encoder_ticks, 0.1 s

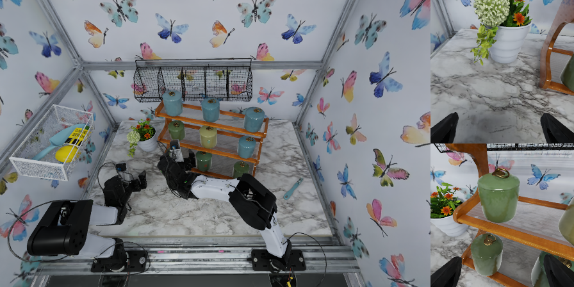R joints 60 117 82 12 50 17, 384 95 188, 96 12 -26, 12 -99 0, 89. L joints 2 84 10 53 1 -3, 342 316 81, 94 2 -35, 4 -100 6, 89. Camera -122 -59 872, 63 -1 -78, -1 -100 0
2728,3382,2980,2183,2616,2246,89,2072,2999,2166,2650,2062,2014,89

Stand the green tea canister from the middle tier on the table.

2733,3461,3106,2130,2643,2252,89,2072,2999,2166,2650,2062,2014,89
